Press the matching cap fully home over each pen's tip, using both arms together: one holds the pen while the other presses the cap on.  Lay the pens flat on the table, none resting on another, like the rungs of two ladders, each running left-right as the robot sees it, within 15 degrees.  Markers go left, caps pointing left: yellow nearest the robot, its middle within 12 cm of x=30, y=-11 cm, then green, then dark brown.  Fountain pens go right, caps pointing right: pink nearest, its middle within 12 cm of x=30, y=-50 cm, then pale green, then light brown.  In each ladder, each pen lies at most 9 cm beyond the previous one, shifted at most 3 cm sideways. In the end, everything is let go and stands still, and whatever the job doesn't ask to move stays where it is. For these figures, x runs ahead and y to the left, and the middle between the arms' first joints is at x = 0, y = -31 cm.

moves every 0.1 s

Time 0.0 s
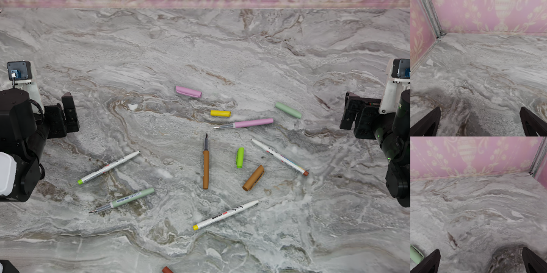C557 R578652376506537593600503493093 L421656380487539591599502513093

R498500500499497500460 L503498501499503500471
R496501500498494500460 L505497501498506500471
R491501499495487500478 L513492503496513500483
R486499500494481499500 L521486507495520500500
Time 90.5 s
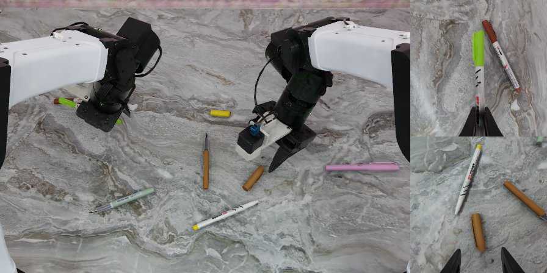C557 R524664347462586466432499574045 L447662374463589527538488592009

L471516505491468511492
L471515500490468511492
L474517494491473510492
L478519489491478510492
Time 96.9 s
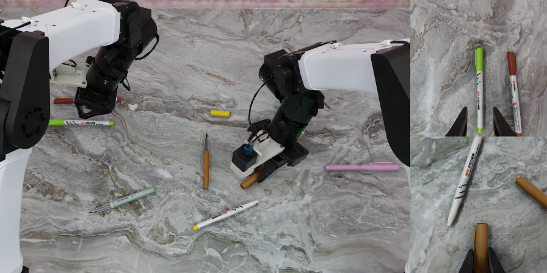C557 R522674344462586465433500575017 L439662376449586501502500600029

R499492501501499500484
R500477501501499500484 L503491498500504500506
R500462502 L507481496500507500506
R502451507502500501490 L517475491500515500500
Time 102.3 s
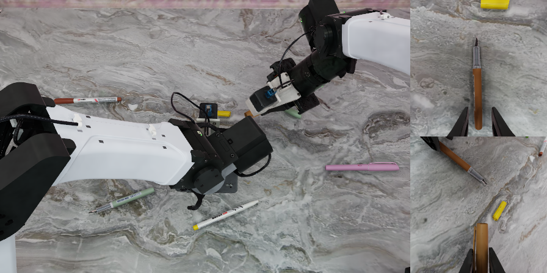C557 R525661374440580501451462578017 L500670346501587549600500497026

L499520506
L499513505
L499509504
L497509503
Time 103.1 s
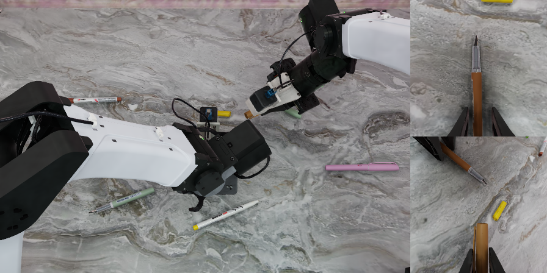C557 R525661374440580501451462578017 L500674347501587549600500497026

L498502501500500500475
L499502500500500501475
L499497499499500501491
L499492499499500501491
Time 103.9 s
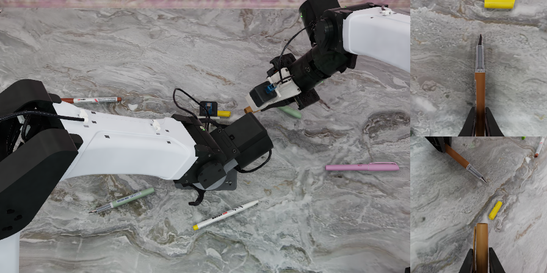C557 R525659375440580501451461578017 L499669347499588548600503497011

R478504486499492499490 L501464500502505493491
R469507480499489499490 L497468498501510489491
R466509479499488499490 L493473496500515485491
R471511481499491499490 L492475495499519482491
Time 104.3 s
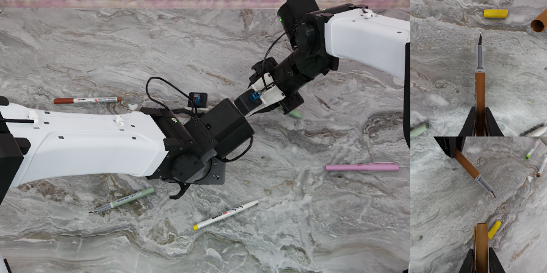C557 R516658370440580496443460572017 L495663346509588546599495490011

R477512484498494499490 L496473496499521479491
R485512488498497499490 L502476496499523477491
R491512491 L503481494499524476491
R495513494 L503487493498525477491
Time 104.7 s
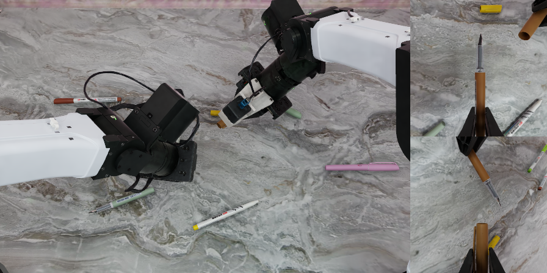C557 R511658368440579493440460569016 L488662345531588537594477475011

R498513495497501498490 L504489492498526477491
R498513495497501498490 L505487493498526476491
R499513494497500498490 L506486492498526476491
R498513494497500498490 L510483494500521480491
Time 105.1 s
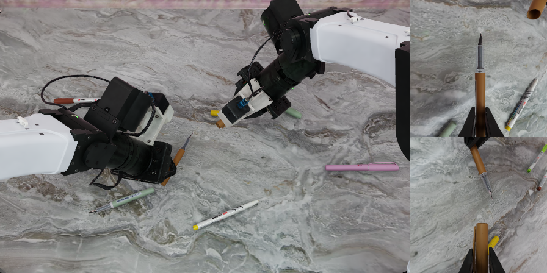C557 R511658368440579493440460569016 L483664343550584522584460463010

R499513495497500498490 L511482494499522480491
R500511496497501498490 L510484494498522480491
R501509498 L508487495498519483491
R501506499 L508487497496519484491
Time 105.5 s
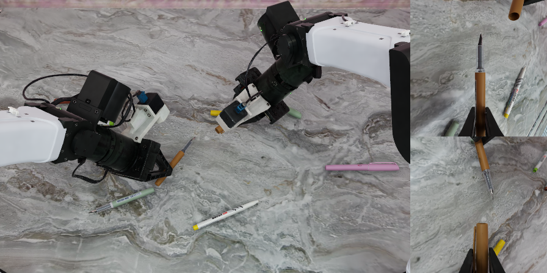C557 R511661366441580492439463570016 L482664342563577509572447455010

R501502500 L512483498495522482491
L515481503495520483491
L514482503496517485491
L515482499498513488491
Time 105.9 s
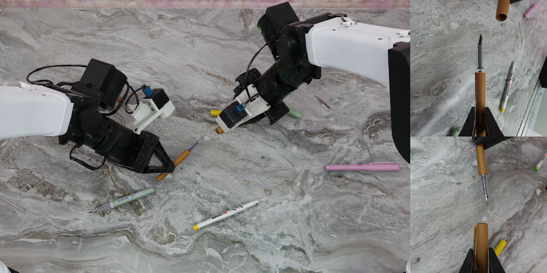C557 R511661366441580492440463570016 L484664344571571494559437449010

L514483498500509490491
L511484499500505492491
L510485500501504493491
L509486501501503494491
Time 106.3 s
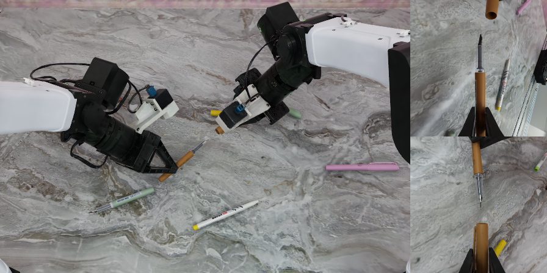C557 R511661366441580492440463570016 L485663343572569491555435448010

L508486502501503494491
L508486502501503495491
L508486502501502495491
L507488502501502495491
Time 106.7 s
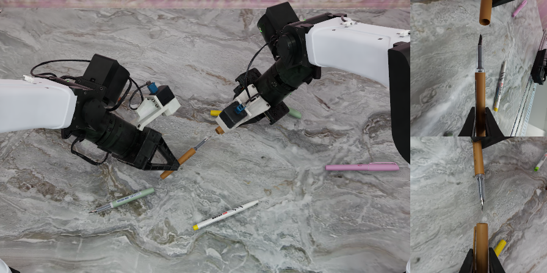C557 R511661366441580492440463570016 L486661344573567490553434447010

L505493499500501497491
L503495499
L502497500
L501497501
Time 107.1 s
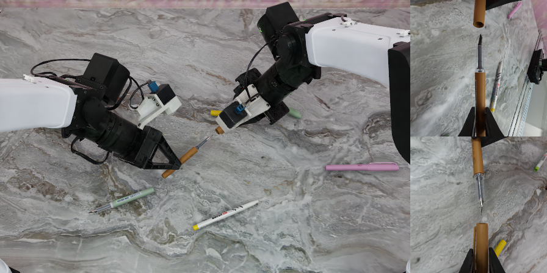C557 R511661366441580492439463570016 L487660344575565490551432447010

L500498501
L500498501
hold
R499499500
R499499500500499501490
R499499500500498501490
R498498500500497501490
R496498499500496501490
R496497499499496502490
R496496499499496502490
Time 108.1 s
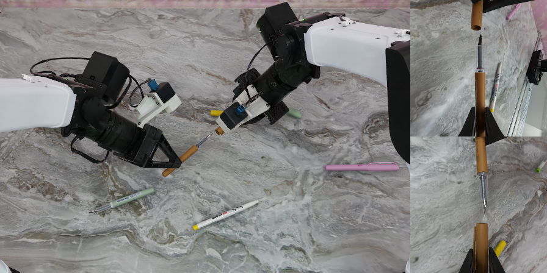C557 R511661367441580491438462569016 L487659344575565490551432447010

R496495498499497502490
R496495498498498502490
R497495498
R497495498
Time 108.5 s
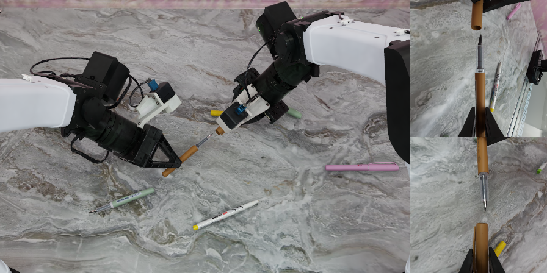C557 R511661367442581490437463568016 L487659344575565490551432447010

R497496498
R497496498
R498497499
R499499500
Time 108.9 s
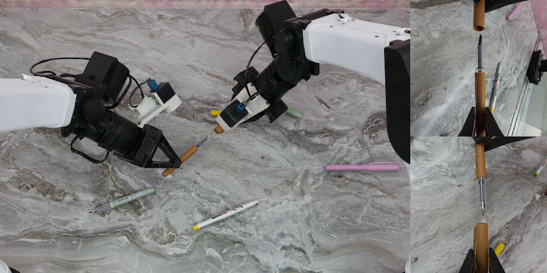C557 R510660366440579488437462568016 L487659344575565490551432447010

hold
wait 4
R498500499
R496500497501499500490
R494500496501498500490
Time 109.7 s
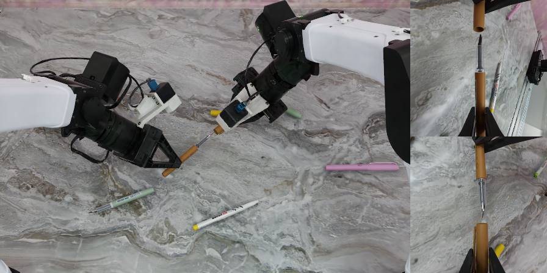C557 R510660366440579488437463568016 L487659344575565490551432447010

R492500494
R491500493501497500490
R490500492501496500490
R490500491501496500490
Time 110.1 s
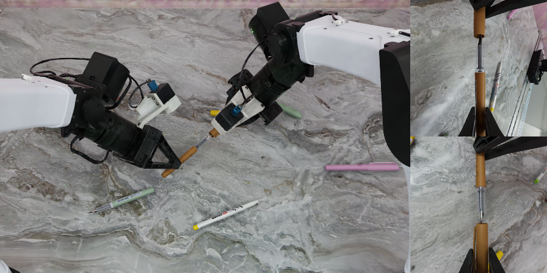C557 R507660364440579486435462565016 L486660344575565490552432447010

R490500491500497500490
R489500490
R489500489500499499490 L501499502
R488499487 L501499503502500499491
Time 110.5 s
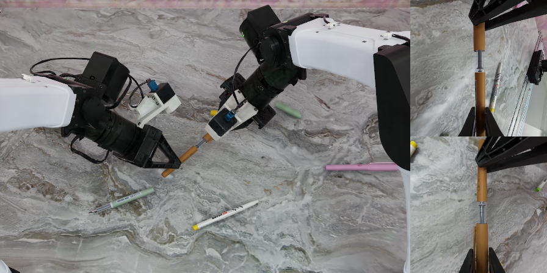C557 R504660362441579484433462564016 L486660344575566490552433447010

R486499485 L501498503
R486499484500500500490 L502497504503501498491
R486497481500500501490 L504495505504502497491
R488494481498499502490 L507491509507502495491
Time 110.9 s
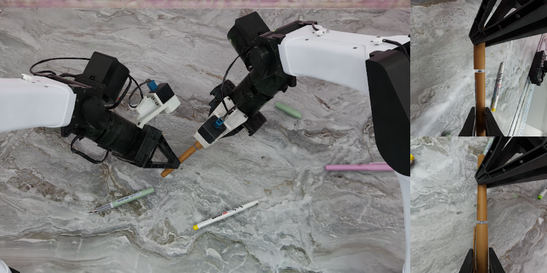C557 R500661359441579483433463564016 L486660344574567490553433448010

R487492478496497504490 L510487515510502493491
R483490472494496505490 L513483521513502492491
R480488467492494506490 L515479526516502490491
R477487461490493508490 L517474531520503489491
R474484455488492509490 L519470535523503487491
R471482449486491511490 L522465540526503486491
R468480444484490512490 L524461545529503484491
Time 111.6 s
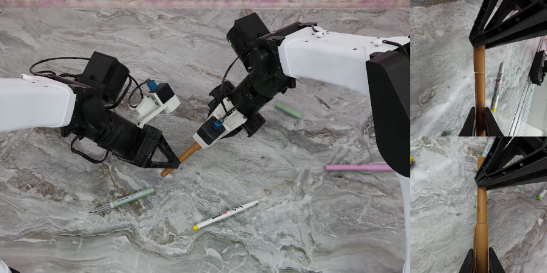C557 R499661358440579484433462564016 L486660344574567491553434448010

R469480445484490512490 L524461544528503484491
R470480445484490512490 L524461544528503485491
R473482451486491510490 L521466539525503486491
R476485457488492509490 L519470534522503487491
R480487463490493507490 L517475529519503489491
R483489469492495506490 L514479524516502490491
R486490475494496504490 L512483519512502492491
R489492480496497503490 L510487515510502493491
R489492481496497503490 L510487514510502493491
R492493485498498502490 L508490511507502494491
R494494488499499501490 L506492508506502495491
R496495491500499500490 L505494505504502496491
R496495492 L505494504504502496491
R498496494501500500490 L504495503503502496491
R500496496 L504496502502502497491
R502496498502501499490 L503497500501502497491
R503497501 L503498498500502497491
R503497501 L502498499
R503497500 L503498498501502498491
R503497500 L503498498501502498491
R503497500 L503498498500502497491
R503497500 L502498499
R503497500 L502498499501502497491
R503497500 L503498498501502498491
R503497500 L503498498
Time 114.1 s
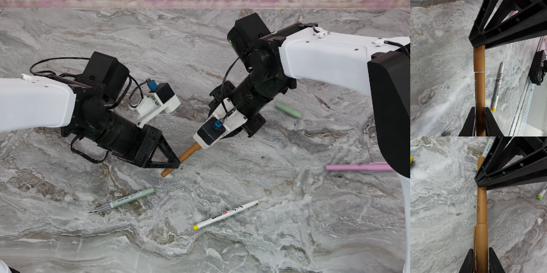C557 R500661358440579484433462564016 L486660344574566490553433447010

R503497501 L502498499
R502499501
hold
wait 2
R500500500 L500500499500500500522
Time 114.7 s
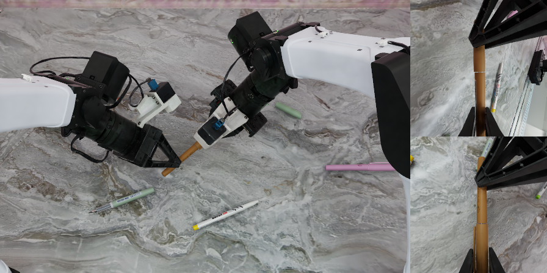C557 R500660358441579485433462564016 L486660344575566491552433446012

L499500500500500500522
R501500501 L496498500500500500518
R502500503 L493496500
R509491507500502500490 L484489500499496503500
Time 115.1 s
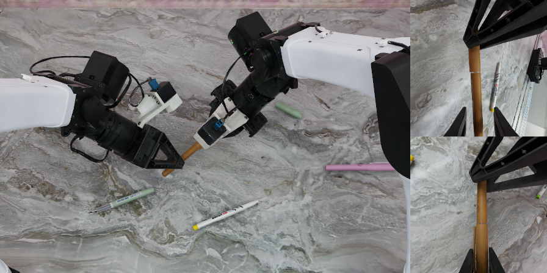C557 R500660358441579485433462564016 L486658344576565490549434444031

R515483510499503499490 L475483501499493504500
R527478514497508498490 L474485501500486506500
R534473518497512497490 L477492498500481508500
R525478512498509498490 L484504495498483509500
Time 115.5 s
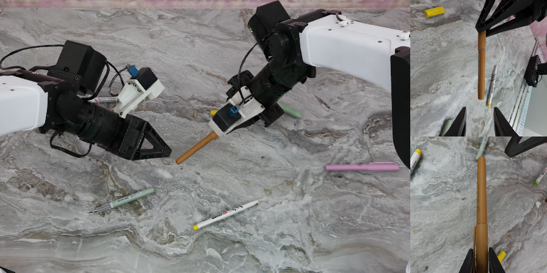C557 R509656362442580488438466570016 L481650345576564501554437445031

R527486510497509497490 L486514496496481511500
R531493509496510497490 L489517500496479511500
R532496509496510497490 L490517499497479511500
R538496510496511497490 L489514501498477511500
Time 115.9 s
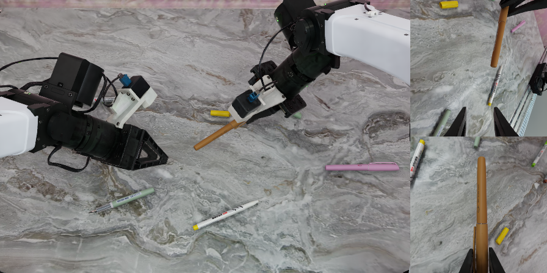C557 R519654365443581492444468577016 L480652342572569510564440453031

R541497508495512497490 L488513505499475511500
R536499505494510497490 L488514505499476511500
R538500505493510497490 L487514505499475511540
R539500505493510497490 L486513506499474511540
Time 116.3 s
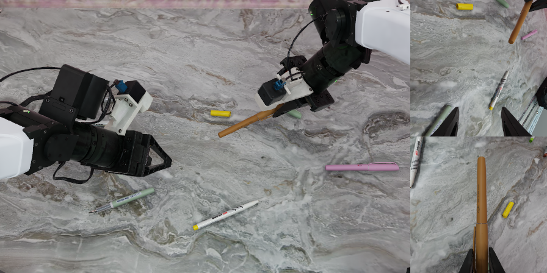C557 R531653368444583495453474584016 L479652341565573521575445463059

R535500505494509497490 L485512506499475511535
R537499507494509497490 L484511506499474511514
R538498508495509497490 L483512506499473511508
R534498508495508498490 L483512504499474510500
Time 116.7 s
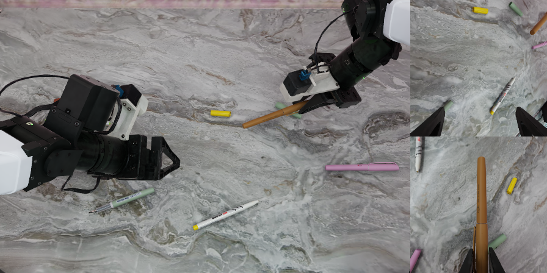C557 R544653370446584497463479590016 L479653340555577531583450475083

R538500509494509498490 L482513504499473511500
R538502508493510498490 L481513504499472511500
R534504507493509498490 L481514504498474511500
R536509507491509498490 L479514503498473511500
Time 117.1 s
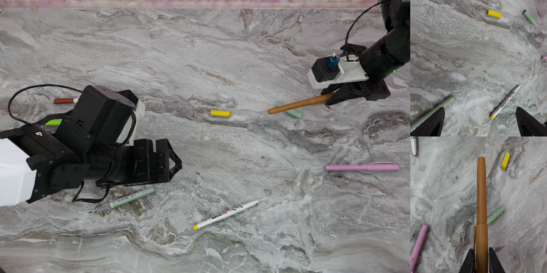C557 R556651373447585502474482595016 L478654339546581538589455489083

R537511507490509499490 L478514503498471512500
R535512507491508499490 L480512503498473511500
R535519505491508499490 L480511504498473511500
R533525504491508500490 L480509506499473511500
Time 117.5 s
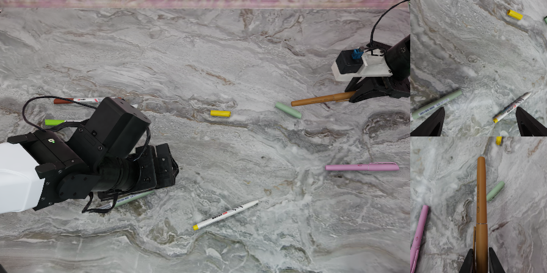C557 R568654376448585503484487598016 L477657337533585541592462505083

R533531505491508500490 L481507506500474511500
R525526504493506500490 L482505507500478509500
R525527505493507500490 L481506506500476510500
R526527508493509500490 L481507504499473511500
